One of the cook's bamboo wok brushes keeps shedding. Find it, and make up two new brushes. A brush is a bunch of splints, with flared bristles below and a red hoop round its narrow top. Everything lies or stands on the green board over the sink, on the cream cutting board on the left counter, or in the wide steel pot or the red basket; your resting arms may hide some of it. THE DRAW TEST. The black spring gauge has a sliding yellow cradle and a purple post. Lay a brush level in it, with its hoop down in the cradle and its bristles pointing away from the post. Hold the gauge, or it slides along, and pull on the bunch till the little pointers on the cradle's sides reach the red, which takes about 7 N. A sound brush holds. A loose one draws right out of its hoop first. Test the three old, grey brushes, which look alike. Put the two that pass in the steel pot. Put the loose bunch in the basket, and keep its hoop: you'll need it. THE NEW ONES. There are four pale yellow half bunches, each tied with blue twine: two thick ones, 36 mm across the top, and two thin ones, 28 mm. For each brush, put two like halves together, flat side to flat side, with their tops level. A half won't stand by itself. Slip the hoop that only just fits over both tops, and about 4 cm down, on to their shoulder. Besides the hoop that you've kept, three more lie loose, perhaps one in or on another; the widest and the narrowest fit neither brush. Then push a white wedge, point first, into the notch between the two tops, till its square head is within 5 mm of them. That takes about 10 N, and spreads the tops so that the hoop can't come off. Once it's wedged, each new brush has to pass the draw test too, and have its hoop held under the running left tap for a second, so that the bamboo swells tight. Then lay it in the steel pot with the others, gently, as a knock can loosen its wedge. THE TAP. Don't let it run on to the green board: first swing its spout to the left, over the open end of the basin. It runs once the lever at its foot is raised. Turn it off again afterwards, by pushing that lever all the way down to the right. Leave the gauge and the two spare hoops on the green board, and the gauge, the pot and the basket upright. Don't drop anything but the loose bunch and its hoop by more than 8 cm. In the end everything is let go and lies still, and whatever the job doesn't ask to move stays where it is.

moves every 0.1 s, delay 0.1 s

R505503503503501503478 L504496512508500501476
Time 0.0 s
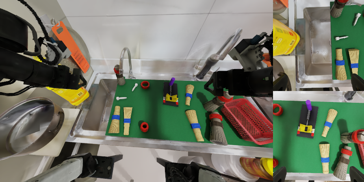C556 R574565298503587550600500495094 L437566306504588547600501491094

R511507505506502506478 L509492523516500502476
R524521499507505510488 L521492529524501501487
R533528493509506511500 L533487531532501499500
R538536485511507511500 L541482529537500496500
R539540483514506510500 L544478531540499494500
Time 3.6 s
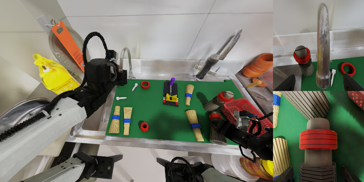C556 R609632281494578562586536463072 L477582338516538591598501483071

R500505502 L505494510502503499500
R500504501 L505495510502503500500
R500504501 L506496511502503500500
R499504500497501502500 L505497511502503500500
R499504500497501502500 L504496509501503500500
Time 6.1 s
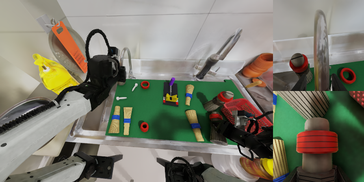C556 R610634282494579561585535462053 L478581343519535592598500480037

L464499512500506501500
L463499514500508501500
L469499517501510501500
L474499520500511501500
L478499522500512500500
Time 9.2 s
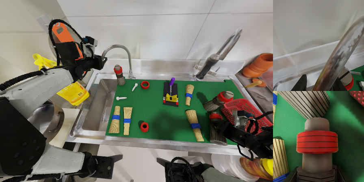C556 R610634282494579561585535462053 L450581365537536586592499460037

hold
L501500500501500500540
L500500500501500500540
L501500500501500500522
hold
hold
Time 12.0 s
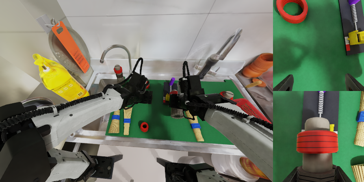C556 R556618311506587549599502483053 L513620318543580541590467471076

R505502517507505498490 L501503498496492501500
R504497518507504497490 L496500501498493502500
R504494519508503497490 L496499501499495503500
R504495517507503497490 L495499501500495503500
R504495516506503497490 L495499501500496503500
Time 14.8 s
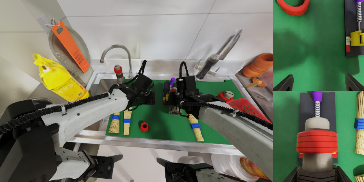C556 R557620316511583554597501478053 L514621317539583541592467480076

R500509500
R500512500
R500515498
R501516497
R501517496
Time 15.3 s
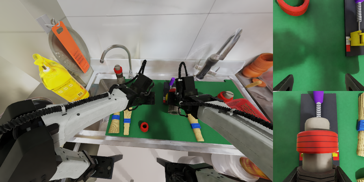C556 R556621317511583555598502478053 L514621317539583541592467480076

R501517496
R501516497
R501517496
R501516497501500500490
R501515496
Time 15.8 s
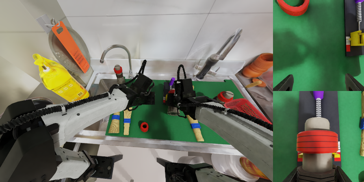C556 R556625317511583555598502478053 L514621317539583541592467480076

R501516497503500499490
R501516497505500499490
R501515497505500499490
R502510498504500499490
R502505501503500499490
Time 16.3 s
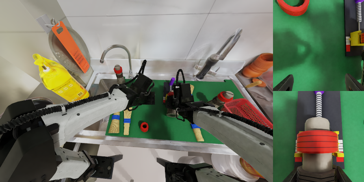C556 R556629316511582557598502478053 L514621317539583541592467480076

R502504500
R502505498
R502506498
R502506497
R502504498
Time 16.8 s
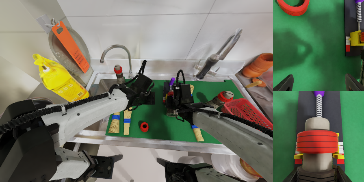C556 R556629317511580559598503478053 L514621317539583541592467480076

R502502499
hold
hold
R501501498
R501501498
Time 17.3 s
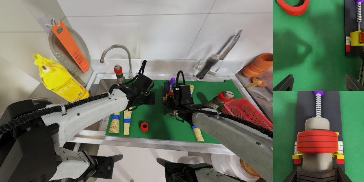C556 R556630317511580559598503478053 L514621317539583541592467480076

hold
hold
hold
R500500499500500500524 L500500500500500499494
R500500499500500500524 L500500500500500499494
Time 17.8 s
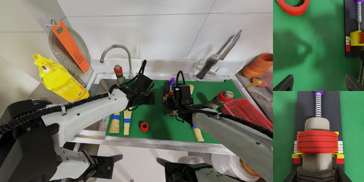C556 R556630316511580559598502478054 L514621317539583541592467480075

R501500499500500500521
hold
L498501500
L498501499
R498488496 L498501499
R496475493499500501500 L498501499
R494460493500497503500 L499501499
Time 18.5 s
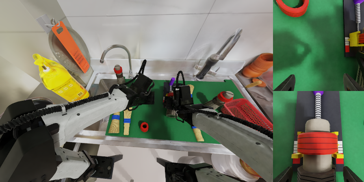C556 R557630316512580559598502479075 L515621317539582541592467480071

R490446496501493505500 L500500500501500501500
R491442521507481508500 L509497500502499500500
R493446541511469510500 L516494501503498500500
R497471551509460509500 L533489499504498498500
R492492555506452508500 L544484501506497497500
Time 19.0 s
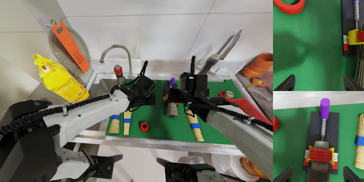C556 R558611323499575566599508492075 L517621315539583540592466479071

R494502561508447505500 L553477504508495495500
R501498566513445504500 L556473505508494494500
R511489561518452501500 L556473505508493493500
R516486550519459499500 L555474504508493493500
R503501532514472499500 L551477504507493493500
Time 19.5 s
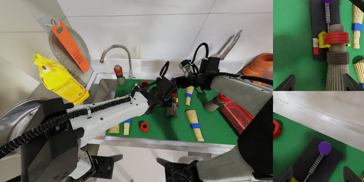C556 R566614350465569564590507542075 L538616312544578544590463476071

R492515523509481499500 L548479506507494492500
R485521508502488502500 L536491509506494493500
R486516503499492504500 L525503512505495493500
R486506501499494505500 L511514510503495498500
R486501501500494505500 L504520508501496501500
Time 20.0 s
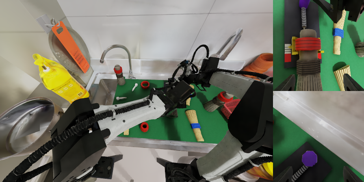C556 R569619356459567562583500556075 L553616311549573548587457476071

R486501501500495505500 L500515505501497502500
R486501501500495505500 L499509504502497501500
R486501501500495505500 L499505504502497501500
R487501501500495505500 L499503504502497501500
R489501501499496505500 L500502504502497501500
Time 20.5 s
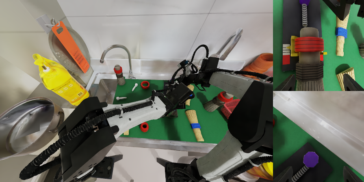C556 R568618356458566562582500557075 L554619312548573548588458477071

R493501501499497504500 L499502504502497501500
R496498501 L500502504
R499496501 L500502502
R500497500
hold
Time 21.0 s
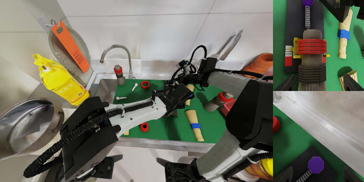C556 R565619356452564560580503560075 L553620313546573550589459479071

R500501498 L502498500
R500502498
hold
hold
hold
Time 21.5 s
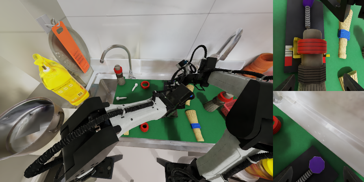C556 R565619356452565559580504560075 L553620313546573551589459479071

hold
hold
L501498500
L501498501
L501498500
L501498500
L501498500
L501498500
L501498500
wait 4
R498506502501500498484 L500507501498502499500
R495511504502500497484 L500513502496504499500
R495511504502500498491 L500514502496504499500
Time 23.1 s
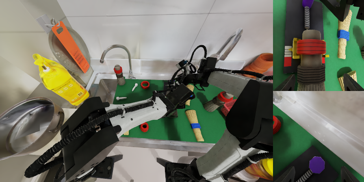C556 R565619356452565559580504560064 L554620313546573550588458479071

R497514504 L501517500496504500500
R500515504 L499516502498502500500
R500517504 L498518503
R499517503 L498520502
R498516503 L497521502
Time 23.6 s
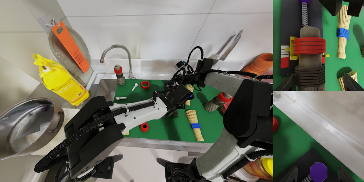C556 R563621358453565560579501561060 L555622313548573549588457478071

R499515503 L497523501498502501500
R499515503 L496524500497502502500
R500513502 L495522499497502502500
R500511501 L493519498497502502500
R500509500 L493515499498502502500
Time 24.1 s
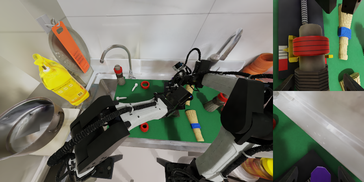C556 R562624359453565560579500561060 L557626314549573548587456477071

R500508500 L492513499
R500509499 L492513499498501502500
R500508499 L492513499498501502500
R501505500 L492512500
L494508500
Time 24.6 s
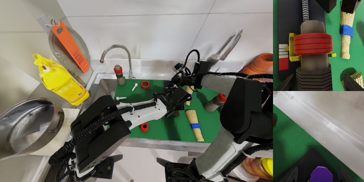C556 R562626359453565560580501560060 L556628313549573547587456478071

L497504500
hold
hold
hold
R500499500501500500460 L500501500500500500460
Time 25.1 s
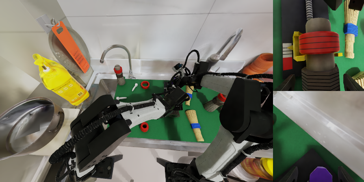C556 R562627359453565560580502560060 L555629313549574546587457477071

R500499500501500499460 L500501500500500500460
R500499500500500500460 L500501500500500500460
R499500498499500500476 L498502500500500501460
R499500498499499500477 L498502500500500501460
R499500498499499500477 L498502500500500501460
